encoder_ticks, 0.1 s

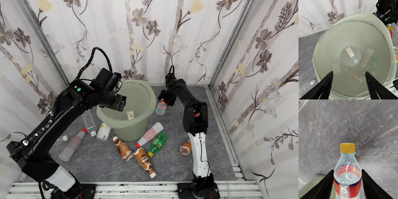R joints 11 138 125 -60 -10 35, 523 -169 66, 24 22 -95, -35 -89 -30, 58. L joints -39 92 113 -76 -10 -16, 314 93 327, 55 -19 -81, -35 -94 -1, 71. Camera -128 -40 869, 64 -3 -77, -1 -100 2
2177,3617,3465,1370,1934,2447,58,1607,3099,3332,1182,1936,1869,71

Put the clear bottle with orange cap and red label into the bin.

2159,3480,3415,1356,1912,2430,17,1604,3081,3316,1191,1925,1877,71
